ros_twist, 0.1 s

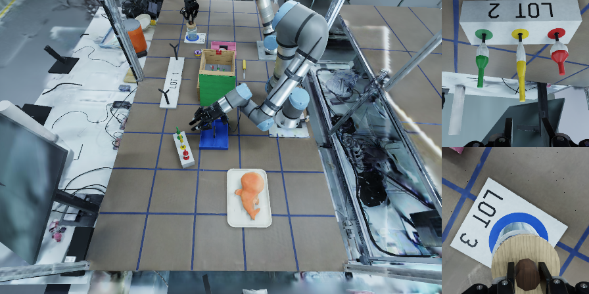R 685 -515 137, 0 0 -100, 86 51 0, 25. L 576 578 224, 81 32 -49, -37 93 0, 33. Camera 455 1131 1014, -2 -48 -87, -100 -1 3

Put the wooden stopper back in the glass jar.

right_twist: {linear: {x: -0.001, y: 0.001, z: -0.009}, angular: {x: 0.00, y: 0.00, z: 0.00}}
right_gripper: {position: 0.000}
left_twist: {linear: {x: 0.000, y: 0.000, z: 0.000}, angular: {x: 0.00, y: 0.00, z: 0.00}}
left_gripper: {position: 0.032}
